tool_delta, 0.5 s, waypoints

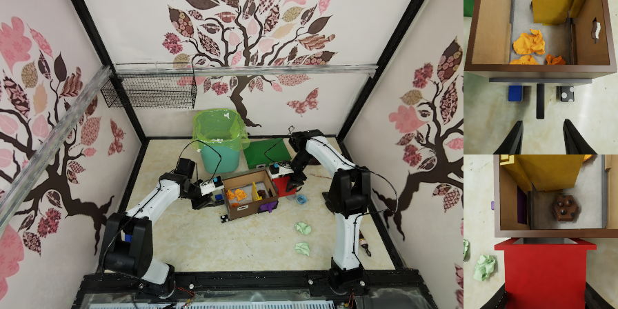R 218 770 480, -36 89 -26, -26 17 95, 60. L -95 777 415, 55 82 17, 27 1 -96, 42. Camera 889, -1 76 64, 100 1 0

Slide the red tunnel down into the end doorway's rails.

R493501515501501500458 L500500500500500500499
